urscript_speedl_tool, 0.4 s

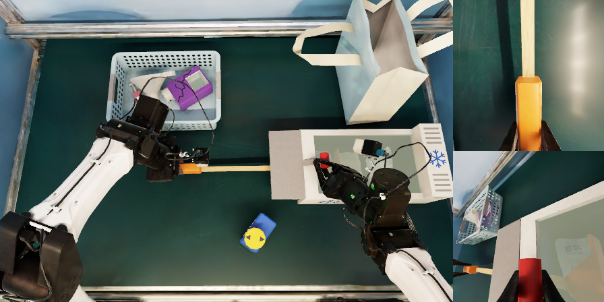R 218 747 193, -45 50 74, 75 66 0, 20. L -129 791 198, 34 94 -2, -1 -1 -100, 22. Camera 853, -1 96 29, 100 1 0

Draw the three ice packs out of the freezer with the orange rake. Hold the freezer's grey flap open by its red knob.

speedl(in_tool([0.000, 0.000, 0.000, 0.00, 0.00, 0.00]), a=5) # right
rq_move(255) # right
speedl(in_tool([0.000, 0.001, 0.001, 0.00, 0.00, 0.00]), a=5) # left
rq_move(255) # left
